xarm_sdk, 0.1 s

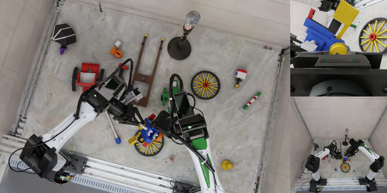R 253 -54 229, -18 50 -85, 29 85 44, 32. L 250 14 183, -30 -85 -44, -17 50 -85, 37. Camera 236 -15 1139, 13 3 -99, 24 -97 0
right.set_servo_cartesian([253.0, -53.8, 228.7, 152.5, -17.4, 169.8])
right.set_gripper_position(301)
left.set_servo_cartesian([250.4, 14.1, 183.1, -117.3, -17.1, 169.3])
left.set_gripper_position(348)

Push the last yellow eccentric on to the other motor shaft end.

right.set_servo_cartesian([253.5, -52.5, 228.9, 152.1, -17.3, 169.8])
right.set_gripper_position(182)
left.set_servo_cartesian([251.7, 17.2, 185.2, -117.3, -17.2, 169.4])
left.set_gripper_position(461)
